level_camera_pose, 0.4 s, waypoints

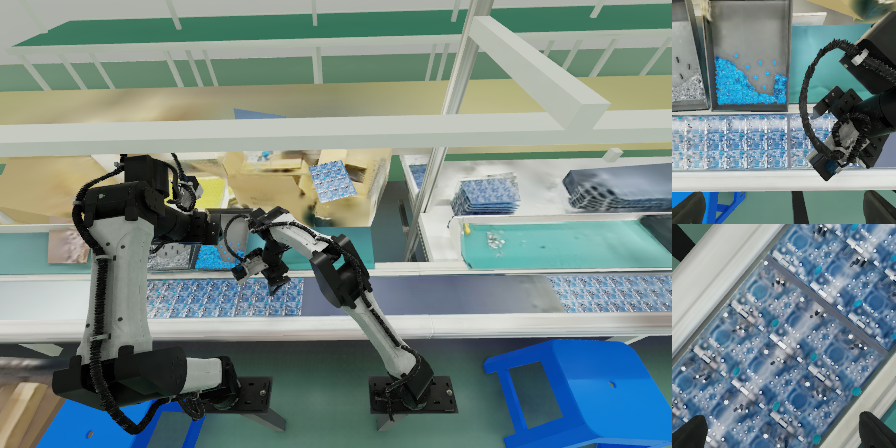R -236 752 419, -36 88 -31, -65 0 76, 90. L -330 499 403, 0 89 46, 100 1 -1, 94. Camera 793, -2 76 65, 100 2 0
R441688355464588469435500576090 L418625351500589546600501499094

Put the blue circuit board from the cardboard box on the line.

R441685354462586467434500575090
